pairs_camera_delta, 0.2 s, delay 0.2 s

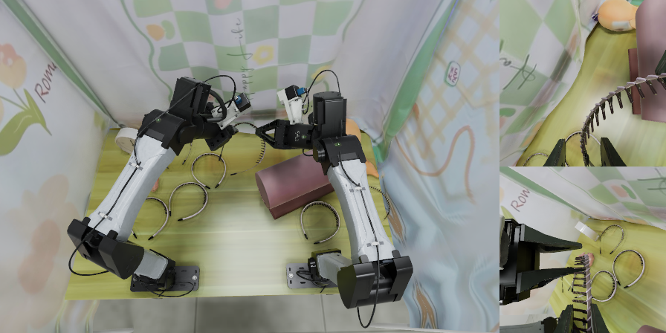R 30 -86 745, -83 -16 54, 55 -6 83, 16. L -48 -104 781, 52 -10 85, 48 85 -19, 31. Camera 954, -2 -45 -89

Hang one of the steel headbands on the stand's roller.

R: position x=+36 y=-19 z=-1 rotation rx=+8.1 ry=+2.6 rz=-1.1 grip=-16 | L: position x=+13 y=+20 z=-13 rotation rx=-8.4 ry=-1.3 rz=-13.8 grip=-31
